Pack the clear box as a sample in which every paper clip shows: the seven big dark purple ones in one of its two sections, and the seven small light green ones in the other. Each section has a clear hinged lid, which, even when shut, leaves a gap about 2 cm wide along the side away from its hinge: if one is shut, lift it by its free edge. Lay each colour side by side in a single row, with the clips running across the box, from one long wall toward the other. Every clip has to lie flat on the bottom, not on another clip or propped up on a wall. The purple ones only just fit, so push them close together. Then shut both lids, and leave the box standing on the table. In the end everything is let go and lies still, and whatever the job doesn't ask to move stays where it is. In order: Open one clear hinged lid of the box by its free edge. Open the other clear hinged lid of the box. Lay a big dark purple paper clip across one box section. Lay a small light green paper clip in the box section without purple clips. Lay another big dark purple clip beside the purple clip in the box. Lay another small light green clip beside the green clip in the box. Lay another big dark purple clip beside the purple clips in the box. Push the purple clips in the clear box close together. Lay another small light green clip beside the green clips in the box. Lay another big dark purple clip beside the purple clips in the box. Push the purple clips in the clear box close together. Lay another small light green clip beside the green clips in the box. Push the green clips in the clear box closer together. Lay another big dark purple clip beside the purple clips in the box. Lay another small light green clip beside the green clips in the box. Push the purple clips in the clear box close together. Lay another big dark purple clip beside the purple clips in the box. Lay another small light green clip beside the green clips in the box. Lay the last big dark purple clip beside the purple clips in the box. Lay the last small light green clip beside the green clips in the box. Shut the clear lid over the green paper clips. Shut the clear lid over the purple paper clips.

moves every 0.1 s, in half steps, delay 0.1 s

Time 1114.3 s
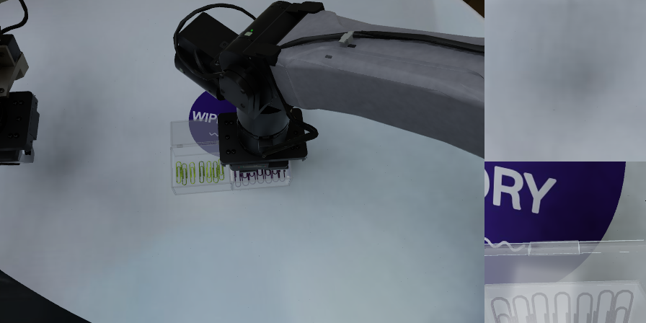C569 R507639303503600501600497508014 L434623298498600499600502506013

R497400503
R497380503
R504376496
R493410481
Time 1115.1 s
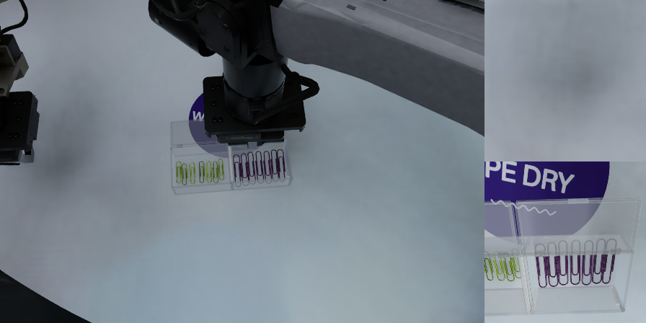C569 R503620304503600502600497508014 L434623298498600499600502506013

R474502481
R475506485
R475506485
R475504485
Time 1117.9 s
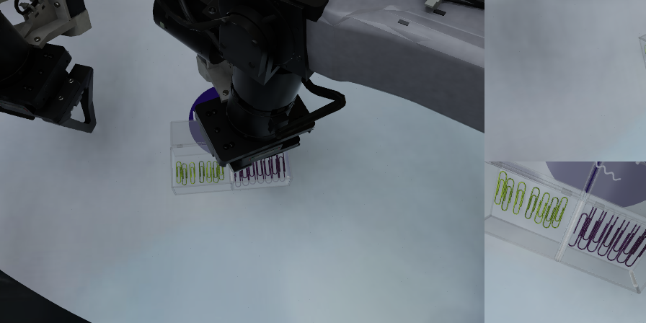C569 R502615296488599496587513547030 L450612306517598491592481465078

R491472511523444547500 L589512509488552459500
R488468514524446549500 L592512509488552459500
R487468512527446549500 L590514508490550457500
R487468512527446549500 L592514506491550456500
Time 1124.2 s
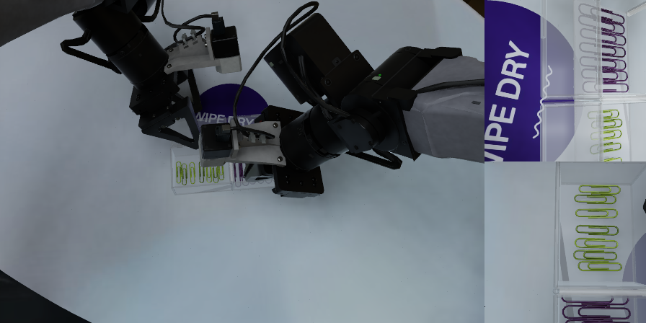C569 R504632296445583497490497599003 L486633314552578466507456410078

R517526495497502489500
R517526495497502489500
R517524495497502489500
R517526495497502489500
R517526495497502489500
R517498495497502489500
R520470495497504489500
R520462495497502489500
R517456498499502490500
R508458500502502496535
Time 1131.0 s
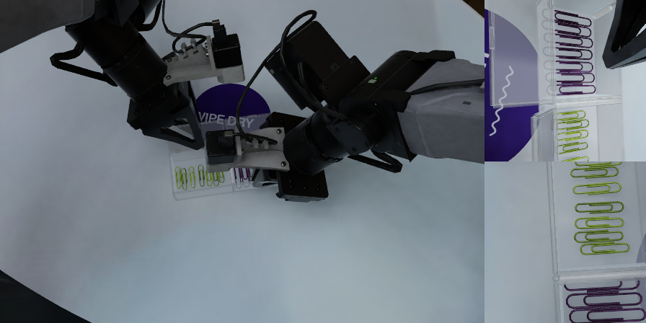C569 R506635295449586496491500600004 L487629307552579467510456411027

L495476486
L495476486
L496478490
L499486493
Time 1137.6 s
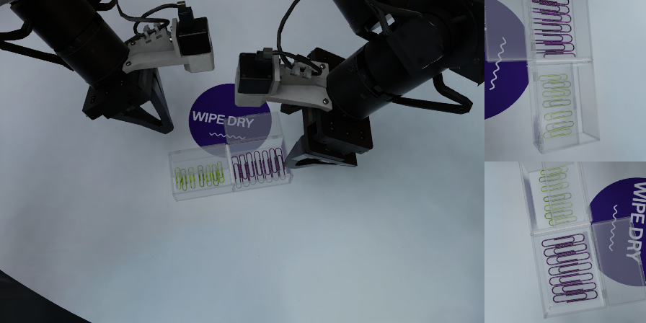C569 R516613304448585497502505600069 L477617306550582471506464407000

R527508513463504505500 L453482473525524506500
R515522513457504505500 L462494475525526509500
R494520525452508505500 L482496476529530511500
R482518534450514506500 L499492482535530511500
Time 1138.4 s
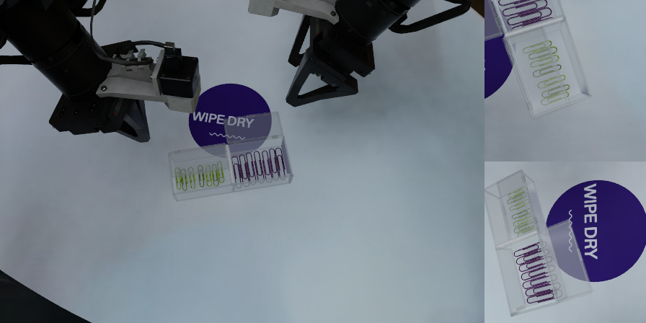C569 R515612321443580483514530594070 L473615301538590478481484403000

R445542477459510500500 L548536510520516495500
R445544477462508501500 L549546508517516495500
R450546482466508502500 L546544508514514495500
R459542483470506501500 L541544511513512496500
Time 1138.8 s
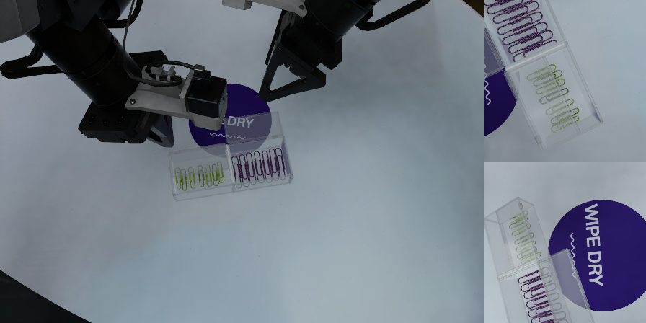C569 R508615322441578477518540590070 L479618301538591480473491404000

R465538484473506501500 L534538509510508496500
R469530488477504502500 L528530506510506496500
R478526485480502502500 L521528505510508496500
R483524485483500502500 L514528503510512496500
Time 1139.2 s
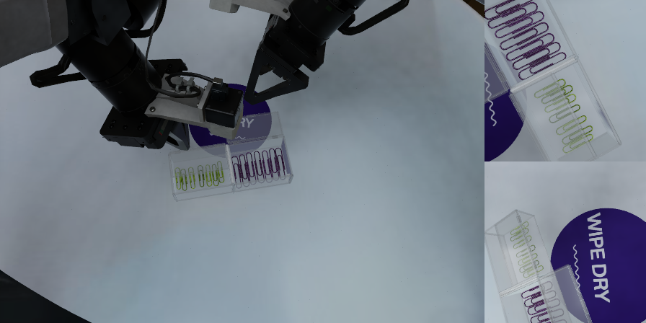C569 R505617322441577474521545587070 L483622302538591481469493405000

R486524483483500502500 L513530502510514496500
R486526483483500502500 L511532500510516496500
R488526481484500501500 L511534500511516495500
R490524484486500500500 L511528500510514496500
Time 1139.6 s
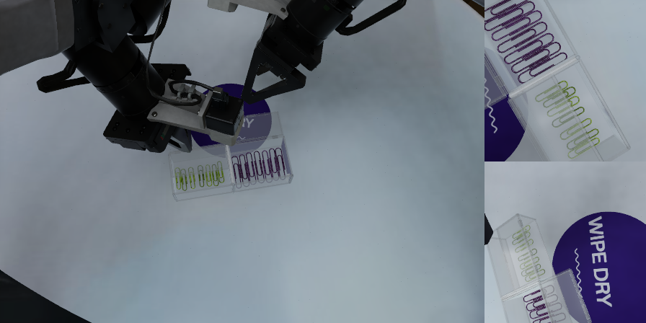C569 R504618322440575473521547585070 L483625302538591481465496407000

R493516487492498500500 L511522500510510496500
R497508491 L513516502509506497500
R502502496 L511514500506506497500
R503500497 L511512500506504497500
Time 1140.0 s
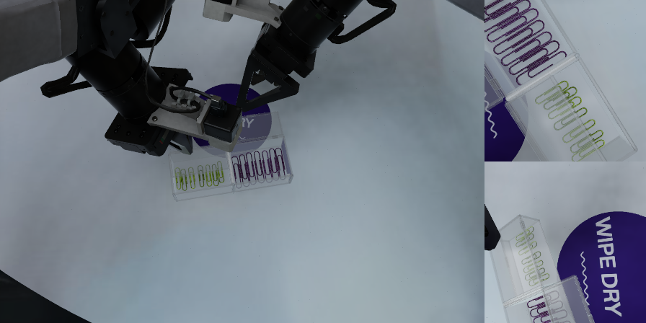C569 R502620321440574470521551583070 L483627303538591482461498408000

R503502497 L510512499506504497500
R503502497 L510512499
R503502497 L506506500
L504500504
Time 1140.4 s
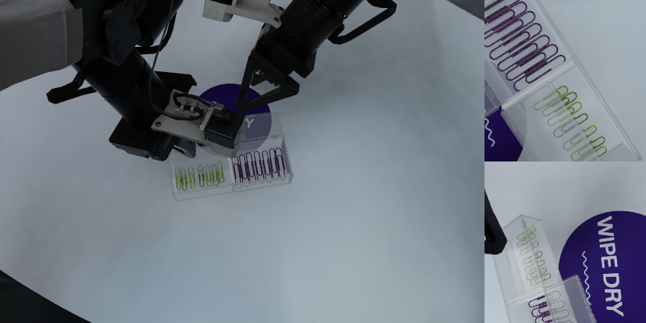C569 R502620320440574469521552583070 L484628302538591482460499408000

hold
hold
hold
hold
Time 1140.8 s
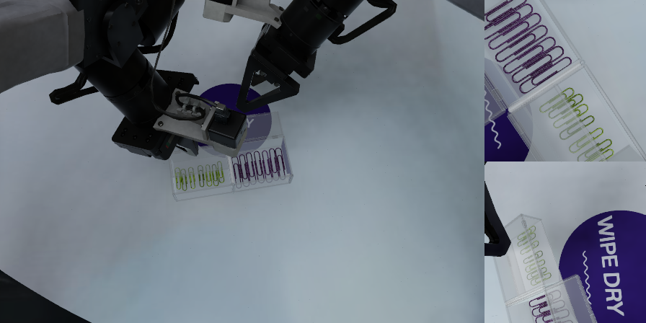C569 R502620320440574469521552583070 L485628303539591483460501409000

hold
hold
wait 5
R497504494500494500500 L500506494499492501500
R496510487500488500500 L502516490499486501500
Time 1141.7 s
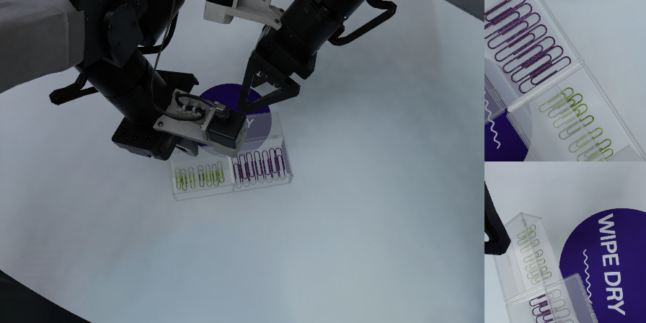C569 R503620320440574469521552583070 L485629303539591483460500409000

R496526487500488500500 L502520493500486500500
R496538493500492500500 L507510504504490499500
R499542499 L511498514509494495500
R497542506 L510500513507496496500
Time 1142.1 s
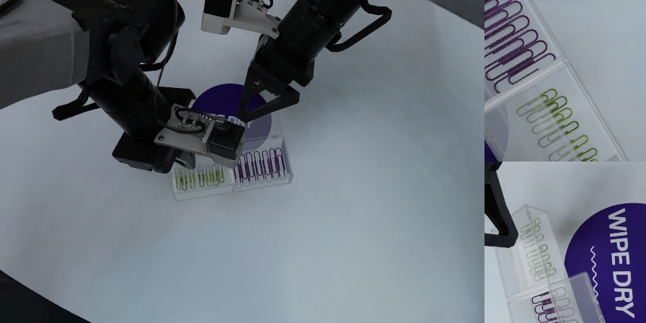C569 R503623317442574465518553583070 L484633300538591482464496407000

R493538513506498503500 L508502512507496496500
R491534517507498504500 L508504512506498497500
R491530517508498506500 L508506509506498497500
R491530514507498504500 L508508509
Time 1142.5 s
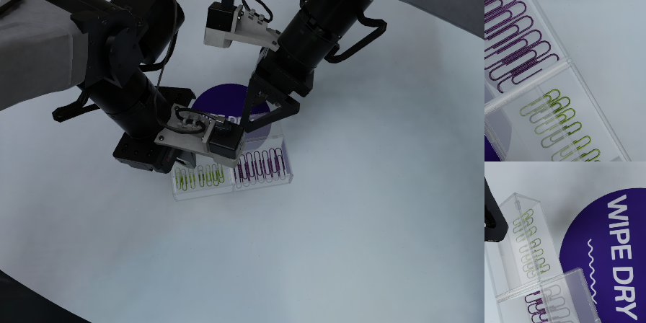C569 R503627316443574463518555582070 L484633300538591483464497407000

R493528513507498504500 L508510509
R493528513507500504500 L508512509
R491524511507500504500 L507512510
R491516514507500504500 L507512510
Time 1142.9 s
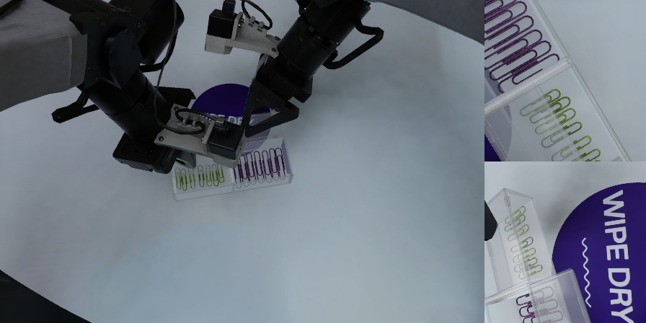C569 R503630316443574463518555582070 L484633300538591483464498407000

R490510515508500506500 L508512509
R490508515507500504500 L508512509
R491508514507500504500 L508512509
R491506514507500504500 L508512509
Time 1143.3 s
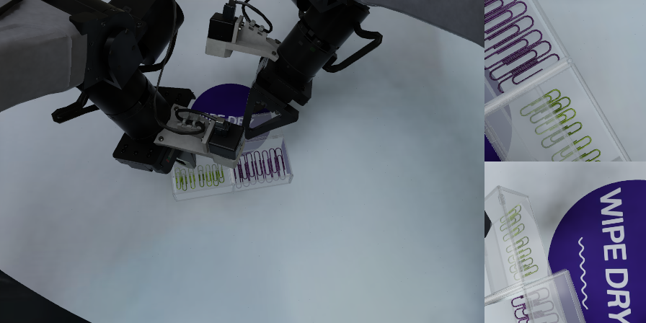C569 R503631316443574464518554582070 L484633300538591483464498407000

R493506513506500503500 L508512509
R496504507 L508512509
R497504503 L508512509
L507512507
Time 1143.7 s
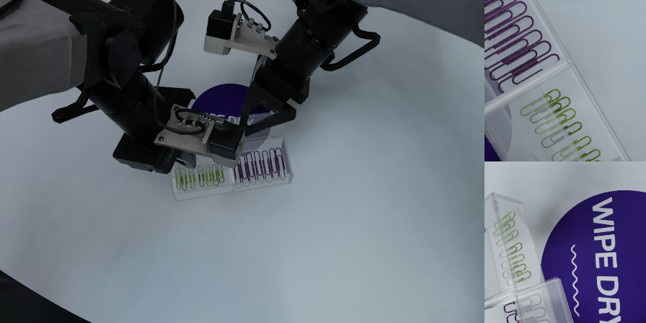C569 R502631318442574466517552584070 L484633300538591483464498407000

L507512507
L507512510
L508512509
L508512509
R504504490499500499487 L504516504
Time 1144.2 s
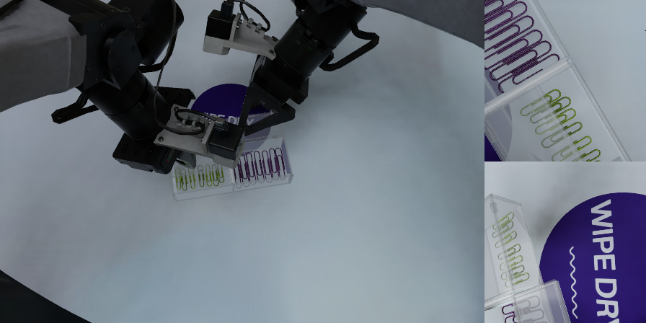C569 R502632318442574466517552584070 L484633300539591484464498407000

R508508479500500500487 L503518500
R511506468500500500493 L503518500
R508492462 L504518502
R503472475508500503500 L504518502
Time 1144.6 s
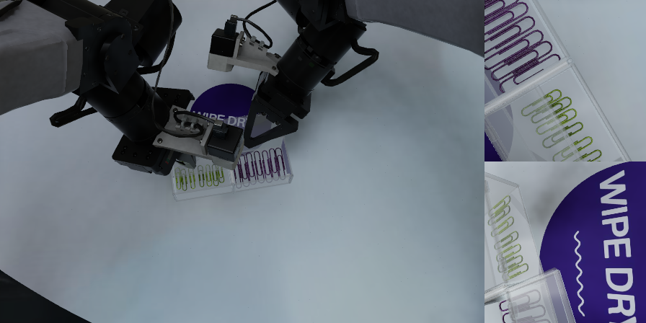C569 R504636313443573463517555582057 L484633300539591485464500407000

R502470479507500502500 L504518502
R500462492507502502500 L503518500
R501454499507502502500 L503518500
R501446501507502502500 L504518502
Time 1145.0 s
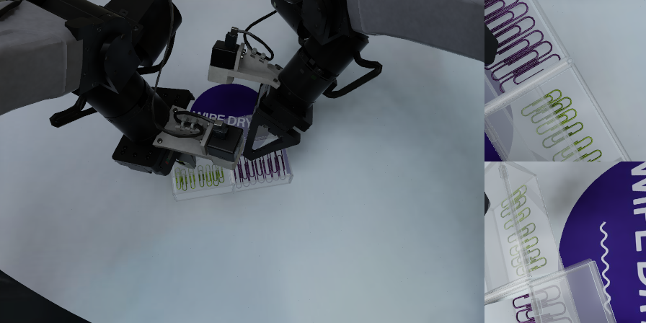C569 R504636310443573462516555582057 L484633300539591485464500407000

R503438503507502502500 L503518500
R503436509507502502484 L503518500
R504434513507502502484 L503518500
R505436517507502502476 L503518500
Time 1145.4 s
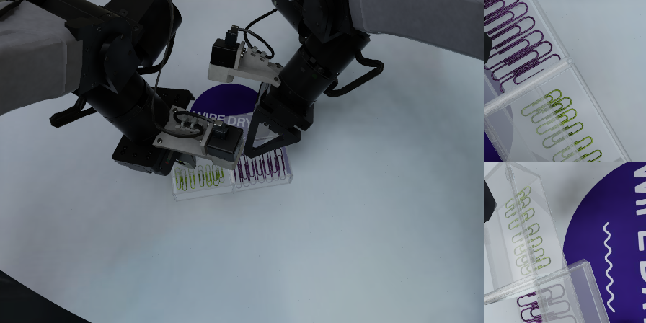C569 R504634310443573463516555582046 L484633300540591485464500407000

R508438517507502502484 L503518500
R511440509506502500492 L503518500
R511442500 L503518500
R511444497 L504518502
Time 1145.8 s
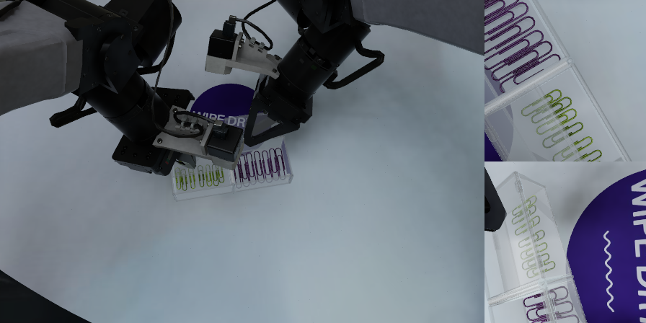C569 R503632311443573463516554582027 L484633300540591485464500407000

R511442495507502502500 L504518502
R512440492507502502500 L503518500
R513444488507502502500 L503518500
R516452488 L503518500
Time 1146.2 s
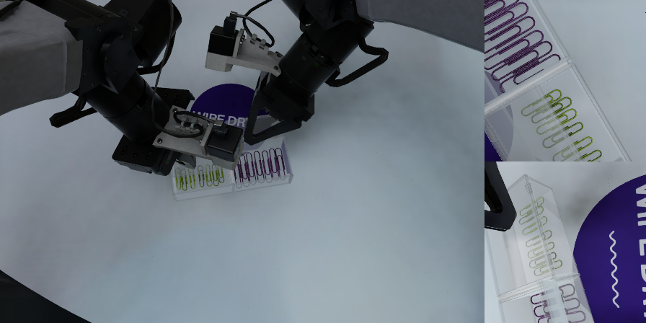C569 R503629310442573464515553583027 L484633300540591485464500407000

R514460489 L504518502
R513464493 L504518502
R511464495 L503518500
R511464495 L503518500
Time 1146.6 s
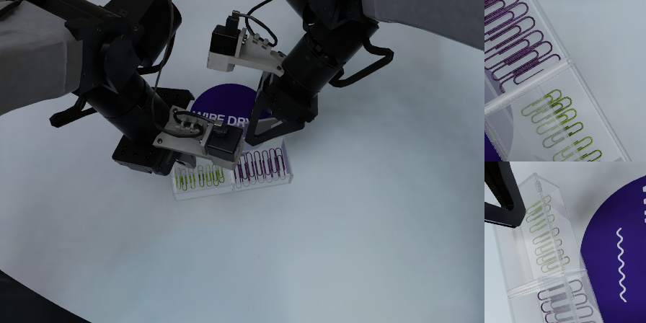C569 R504628309442573464515553583027 L484633300540591485464500407000

R510464496 L504518502
R511464495 L503518500
R510468496 L503518500
R509478497 L503518500
R506494497 L503518500
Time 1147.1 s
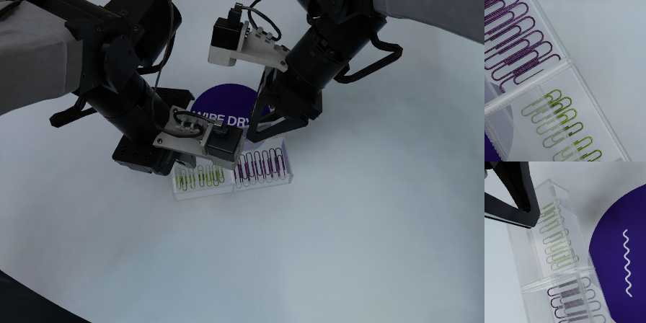C569 R504624309441573466514551585027 L484633300540591485464500407000

R504506499 L501518501
R503506500 L503518500
R501506501 L503518500
R500504500 L504518502
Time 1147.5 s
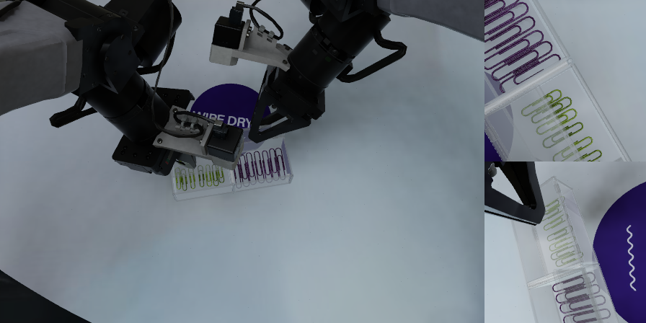C569 R505623308442574466515552584027 L484633300540591485464500407000

R499504501 L504518502
R499504501 L503518500
R499504501 L503518500
R500504500 L503518500
R500504500 L501518501
R499504501 L503518500
R499504501 L503518500
R500504500 L503518500
R502502493 L503518500
R502502484 L504518502
R505504476 L504518502
R503500475 L503518500
R498494480507500504500 L501518501
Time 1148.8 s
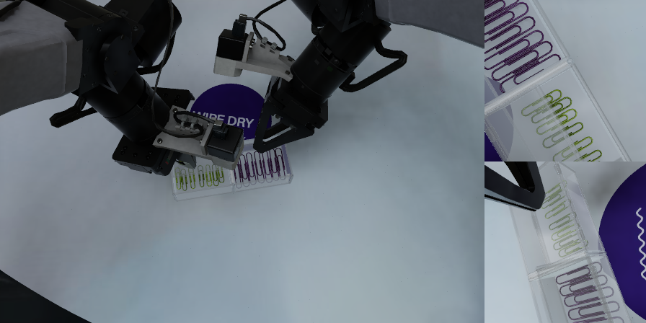C569 R507626305444574462518555582027 L484633300540591485464500407000

R492490486513500507500 L503518500
R489494491514500509500 L503518500
R489498494514500509500 L503518500
R486496502514500509500 L503518500
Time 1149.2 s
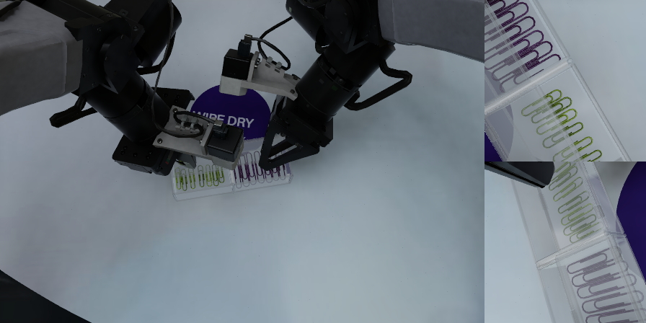C569 R509629300445574461519556581027 L484633300540591485464500407000

R484494507514498509500 L503518500
R486498508514498509500 L501518501
R487502507513498507500 L503518500
R487508507513498507500 L503518500
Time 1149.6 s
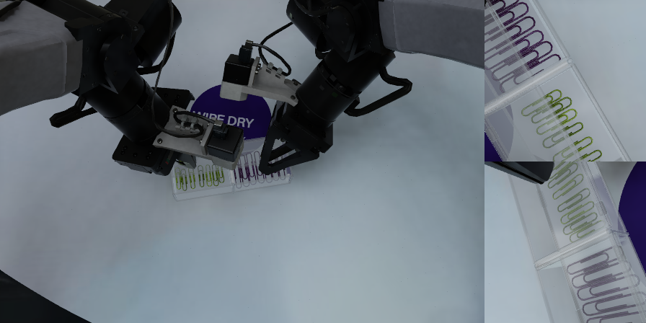C569 R508629300444574462518555581027 L484633300540591485464500407000

R487512507511498506500 L503518500
R489512505508498506500 L503518500
R490512504508498503500 L503518500
R490512504508498503500 L503518500
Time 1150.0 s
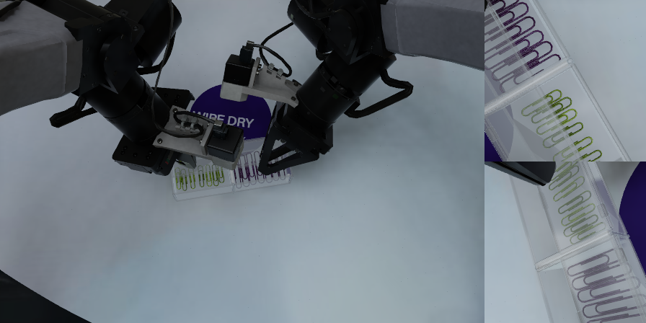C569 R508629300443573463518555582027 L484633300540591485464500407000

R490512504508498503500 L503518500
R490512504508498503500 L501518501
R491512505508498503500 L503518500
R493512504507498502500 L503518500
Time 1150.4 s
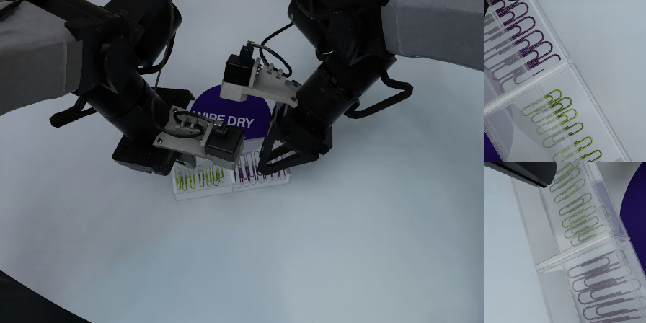C569 R508629300442573463517555582026 L484633300540591485464500407000

R493512504508498500500 L503518500
R493512504508498500500 L501518501
R494512506507498499500 L503518500
R497512506 L503518500
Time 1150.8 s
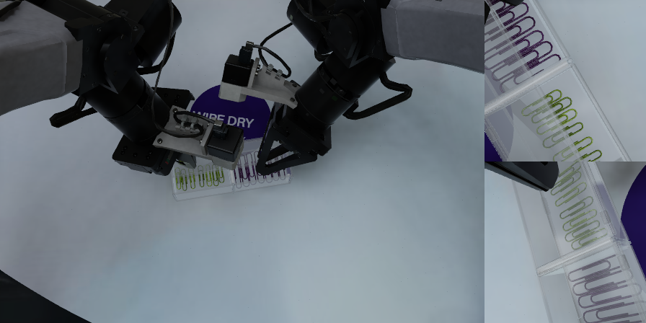C569 R507629300441573464517554582026 L484633300540591485464500407000

R498512504 L503518500
R498512504 L503518500
R498512504 L501518501
R500512506 L503518500
